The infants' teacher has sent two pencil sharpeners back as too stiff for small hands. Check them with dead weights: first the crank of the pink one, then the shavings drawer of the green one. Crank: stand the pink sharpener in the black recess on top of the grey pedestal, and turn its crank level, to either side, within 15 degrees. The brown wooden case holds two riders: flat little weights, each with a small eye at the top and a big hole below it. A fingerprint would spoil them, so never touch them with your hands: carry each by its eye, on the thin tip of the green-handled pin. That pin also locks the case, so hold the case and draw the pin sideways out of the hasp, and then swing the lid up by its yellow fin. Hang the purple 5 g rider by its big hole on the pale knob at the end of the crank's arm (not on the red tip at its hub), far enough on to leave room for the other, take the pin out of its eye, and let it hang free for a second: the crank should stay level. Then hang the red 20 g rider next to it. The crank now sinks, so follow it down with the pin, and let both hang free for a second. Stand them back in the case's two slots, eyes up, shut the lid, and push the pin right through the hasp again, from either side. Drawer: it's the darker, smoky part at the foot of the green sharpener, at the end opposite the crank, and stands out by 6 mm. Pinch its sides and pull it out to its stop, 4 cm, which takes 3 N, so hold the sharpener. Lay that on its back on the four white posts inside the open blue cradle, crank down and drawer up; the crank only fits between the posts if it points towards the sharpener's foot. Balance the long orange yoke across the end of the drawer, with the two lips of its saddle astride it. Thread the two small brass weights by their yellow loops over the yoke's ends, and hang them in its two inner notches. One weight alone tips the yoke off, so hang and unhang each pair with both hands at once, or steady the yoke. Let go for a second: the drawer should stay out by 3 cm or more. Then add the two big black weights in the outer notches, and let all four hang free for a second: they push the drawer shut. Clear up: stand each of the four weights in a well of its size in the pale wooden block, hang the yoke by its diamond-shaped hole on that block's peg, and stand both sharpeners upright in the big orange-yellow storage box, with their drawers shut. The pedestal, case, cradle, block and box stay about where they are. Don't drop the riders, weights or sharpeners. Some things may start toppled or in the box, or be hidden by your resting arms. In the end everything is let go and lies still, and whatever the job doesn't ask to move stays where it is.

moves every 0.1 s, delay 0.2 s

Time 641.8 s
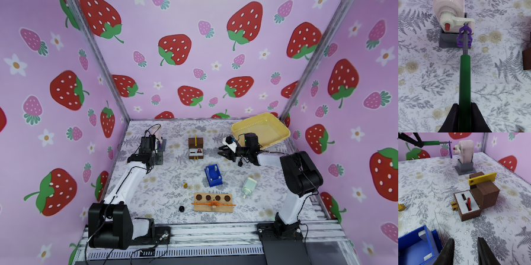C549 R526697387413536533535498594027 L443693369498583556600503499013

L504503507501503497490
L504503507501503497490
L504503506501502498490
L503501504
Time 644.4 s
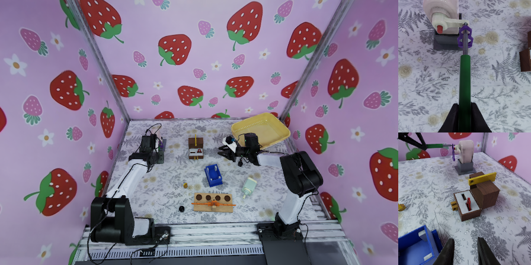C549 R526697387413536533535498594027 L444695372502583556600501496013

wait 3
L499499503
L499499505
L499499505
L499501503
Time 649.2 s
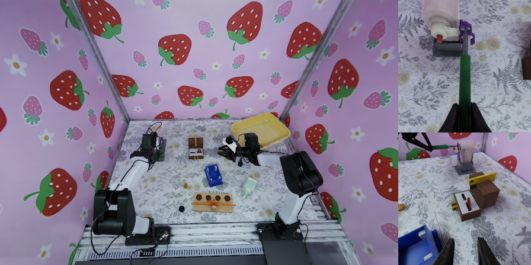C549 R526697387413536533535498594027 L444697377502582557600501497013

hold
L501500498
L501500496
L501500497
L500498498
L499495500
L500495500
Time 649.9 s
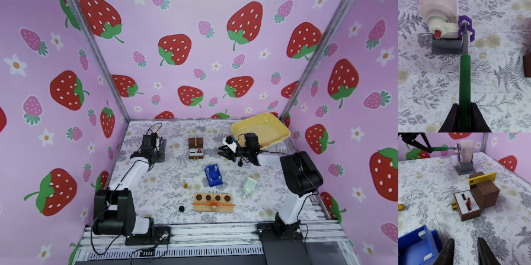C549 R526697387413536533535498594027 L444698376502583556600501496013

L500495500
L500495500
L500495500
L500495500
L500496500
L500497500
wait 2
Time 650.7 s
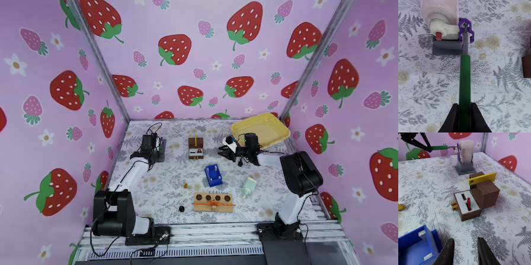C549 R526697387413536533535498594027 L444697376502582557600501496013

L499499498
L499499497
L500499497
L500501497
L500503497
L500504497
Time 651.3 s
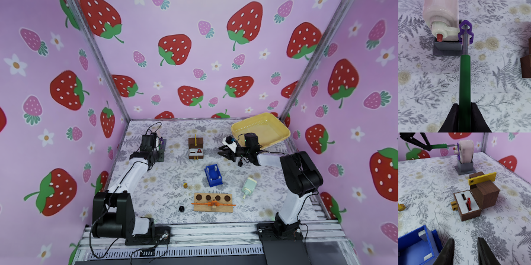C549 R526697387413536533535498594027 L444696376502582558600501496013

L500504497
L500503498
L499503498
L500502498
L500502499
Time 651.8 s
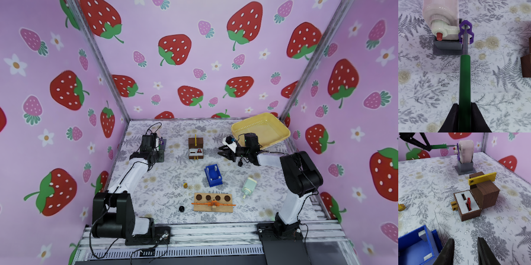C549 R526697387413536533535498594027 L444697375502582557600501496013

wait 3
L500500499500499500490
L500500497
L500500497
L500499498
hold
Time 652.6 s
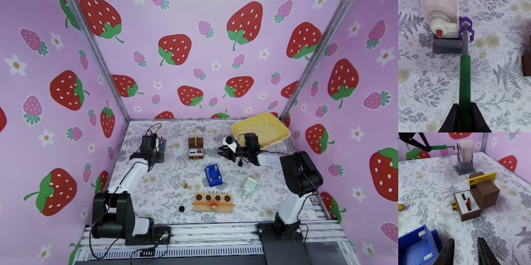C549 R526697387413536533535498594027 L444697375502582557600501496013

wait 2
L501500498
L502499496
L504498490
L505498485
L508499478
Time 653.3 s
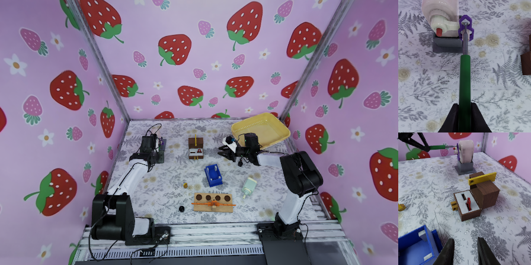C549 R526697387413536533535498594027 L444697374502582557600500496013

L511500474499500501490
L523504475
L533508479500499501490
L548522484497498502490
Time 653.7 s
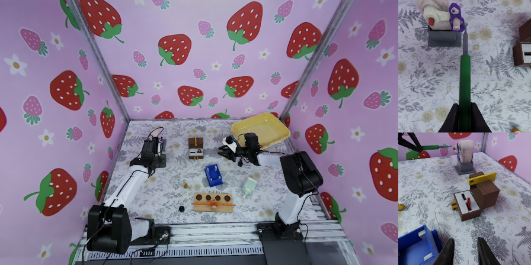C549 R526697387413536533535498594027 L448696367504582558600500494013

L555534488496496503490
L565530498499494501490
L571523506503492500490
L570516511506491498490
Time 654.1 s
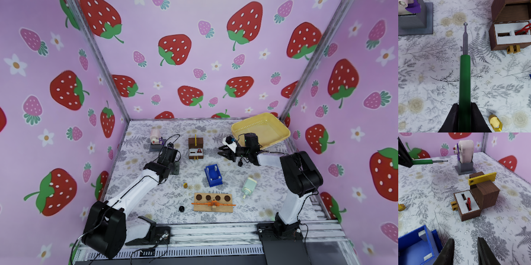C549 R526697387413536533535498594027 L467702359507584553599501486013

L570510516508491497490
L559510520508491496490
L549512519507492498490
L530509518506493499490
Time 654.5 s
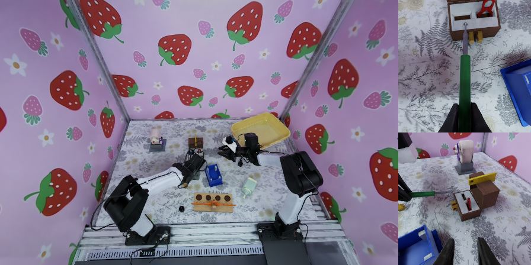C549 R526697387413536533535498594027 L492711358506585552599502485013

L516504516505494499490
L503500515505494500490
L498498514504494500490
L498499513503495501490
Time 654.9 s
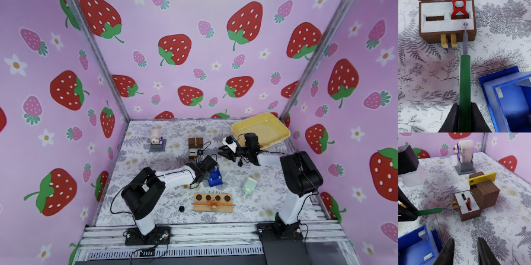C549 R526697387413536533535498594027 L501715360506584554599500488013

L499499511503497501490
L499500511503497502490
L498500510503497502490
L498500510503497502490
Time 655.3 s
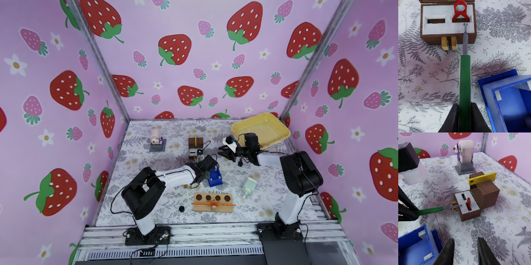C549 R526697387413536533535498594027 L502715361506584555599499490013

L498500510503497502490
L499500509502498502490
L499499506
L500499503
hold
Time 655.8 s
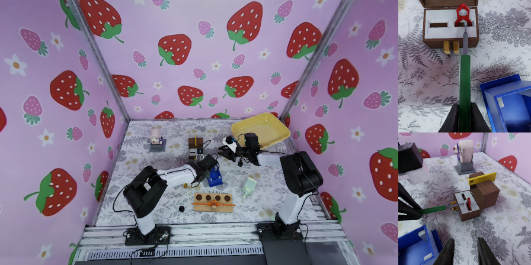C549 R526697387413536533535498594027 L501715363504583556600501492013

hold
hold
hold
L499501503500499500490
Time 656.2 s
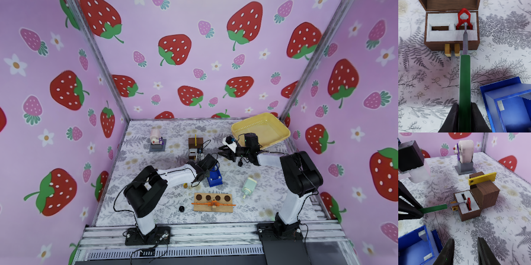C549 R526697387413536533535498594027 L501715363503582557600502492013

L497501506
L497500511
L498499514500499499490
L502499511
L504500507
L505501502
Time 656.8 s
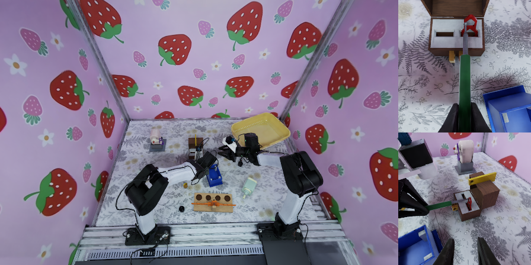C549 R526697387413536533535498594027 L500715367501582557600501496013

L504501502
L503500501
L503500500
L503500500
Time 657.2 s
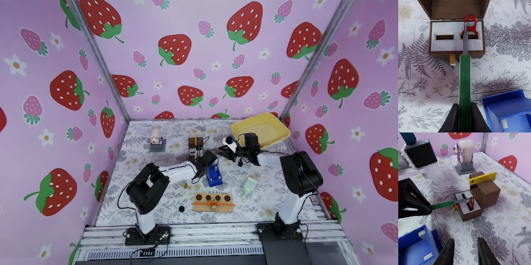C549 R526697387413536533535498594027 L500715368501582557600501496013

L503500500
L503500500
L503500500
hold
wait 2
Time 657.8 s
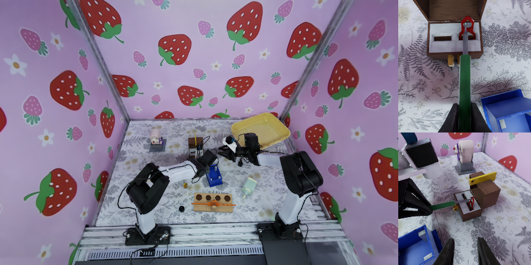C549 R526697387413536533535498594027 L501714369502582557600501495013

hold
hold
hold
hold
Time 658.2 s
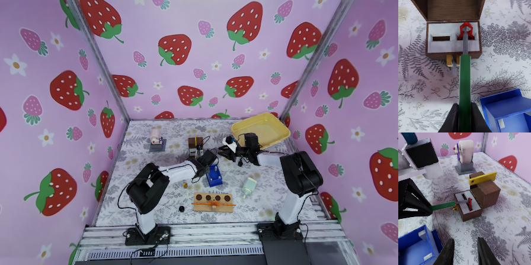C549 R526697387413536533535498594027 L501714369503582557600500494013

hold
L503500496499501501490
L506500492
L507496493499499502490
L507493494499498502490
L505481497501496500490
L501471499503495499490
L499466500503496498490
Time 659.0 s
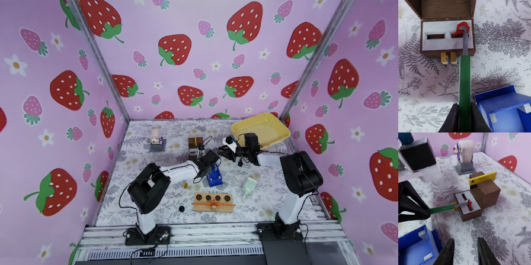C549 R526697387413536533535498594027 L504714367503583556600501493013

L497462501503497498490
L492466502503497499490
L488473503501497501490
L489481501
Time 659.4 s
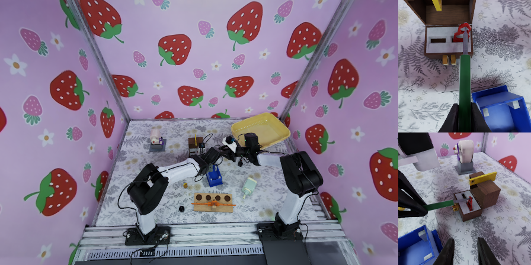C549 R526697387413536533535498594027 L505708368503583556600500495013

L490484501501499502490
L493487500
L495487500
L495487501
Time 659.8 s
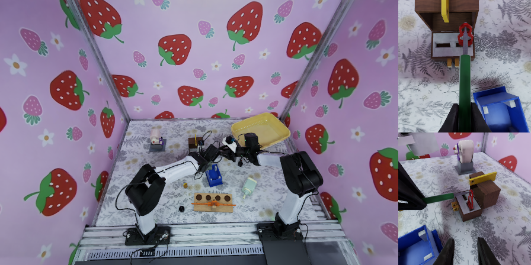C549 R526697387413536533535498594027 L503705368501583555600501496013

L495487501
L496486501
L496487501
L496487501
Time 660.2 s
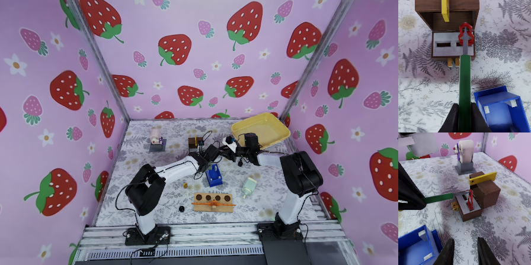C549 R526697387413536533535498594027 L503705368501584555600501496013

L497490502
L498494502
L499498501
hold
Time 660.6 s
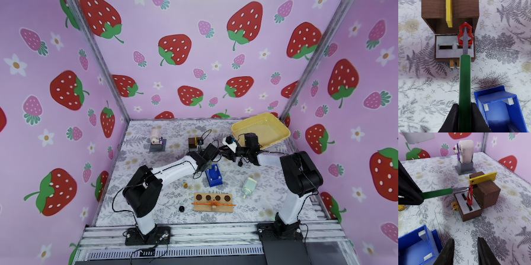C549 R526697387413536533535498594027 L503702368502583556600500496013

hold
hold
hold
hold
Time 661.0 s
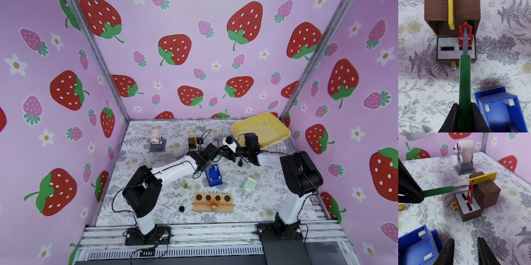C549 R526697387413536533535498594027 L502702368501582557600501496013

hold
L504501495
L507500491500502500490
L502499486499502501490
L498499482498501502490
L486494480497499502490
L476491479496498502490
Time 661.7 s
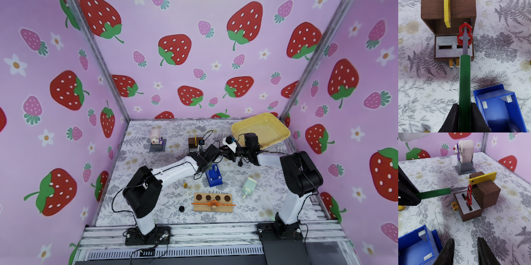C549 R526697387413536533535498594027 L503701366502582557600502494013

L460489482496497502490
L450488485496497502490
L438492490496497502490
L435496492496500501490
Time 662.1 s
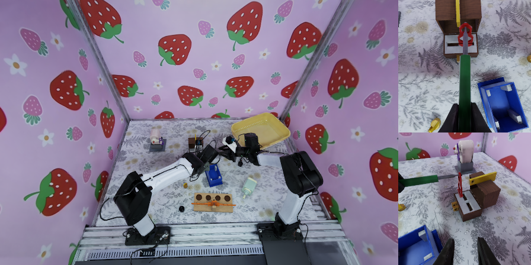C549 R526697387413536533535498594027 L497694362501582557600502496013

L434503492495503501490
L435508492494505501490
L439513494494507500490
L443517496495508500490
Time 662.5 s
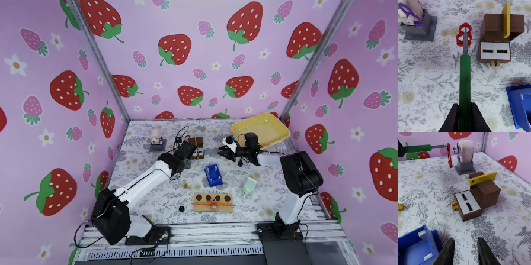C549 R526697387413536533535498594027 L473689362497581558600502503013

L453520500496510499490
L463520506497511498490
L479519516498511497490
L489519524498511496490
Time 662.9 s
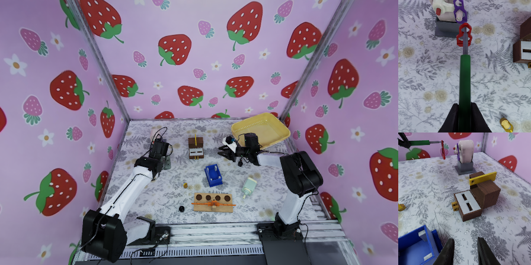C549 R526697387413536533535498594027 L450691361493584554600504506013

L500512525500510496490
L506502524503509495490
L508490520507506495490
L509487518507505495490
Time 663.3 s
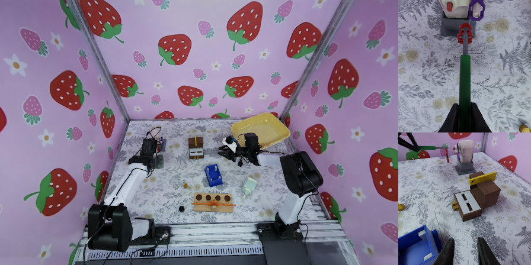C549 R526697387413536533535498594027 L442697365495586551600505502013

L508494513505504496490
L508498509503503496490
L507500508502503496490
L507500507502503496490
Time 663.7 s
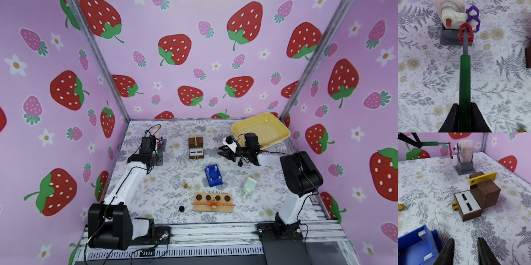C549 R526697387413536533535498594027 L442694368497584554600504500013

L507500507502503496490
L506500507502502497490
L504501505501502498490
L502501503
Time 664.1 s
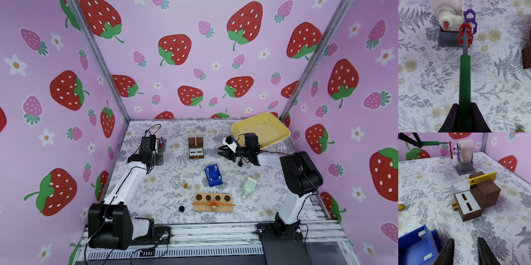C549 R526697387413536533535498594027 L443693369499583555600502498013

hold
hold
hold
hold
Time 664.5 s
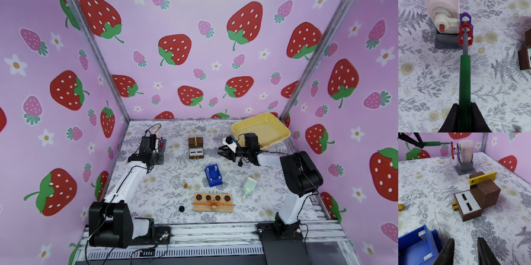C549 R526697387413536533535498594027 L444694370501583556600501497013

hold
L499501502
L499501505500501500490
L499501505
L500499504
L501499502
L501498501
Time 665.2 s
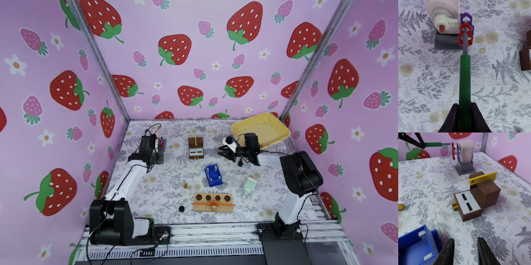C549 R526697387413536533535498594027 L444694371501583556600501496013

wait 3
L500500502
L500500504
L500500504
L500500503
hold
